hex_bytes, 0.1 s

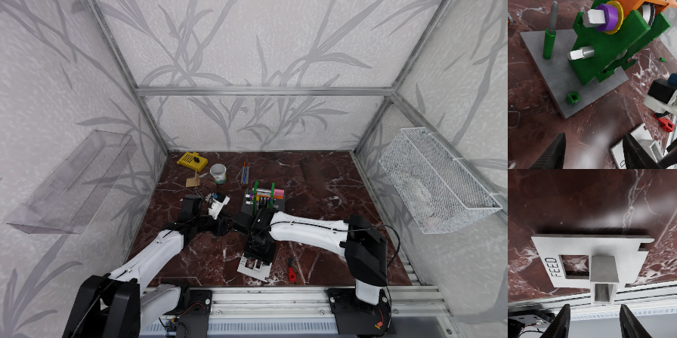R 14 729 170, -11 97 -24, 95 3 -31, 47. L -87 689 305, 74 57 35, 64 -46 -61, 54. Camera 800, 0 77 64, 100 0 0

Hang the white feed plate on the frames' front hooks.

8008008007F98028047E58008008008008008006AE
